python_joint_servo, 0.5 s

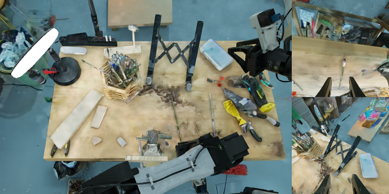R joints -14 85 74 -34 -44 -21, 404 -250 255, 67 55 -50, 53 -82 -19, 36. L joints -72 127 99 -62 -20 101, 185 -117 35, 33 10 -94, -14 99 6, 30. Camera 65 22 816, 37 -3 -93, -8 -100 0
right.servo_j([-0.246, 1.483, 1.294, -0.587, -0.771, -0.371])
right.gripper.move(0.036)
left.servo_j([-1.259, 2.216, 1.736, -1.086, -0.350, 1.755])
left.gripper.move(0.030)

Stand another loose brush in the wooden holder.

left.servo_j([-1.244, 2.222, 1.656, -1.004, -0.351, 1.778])
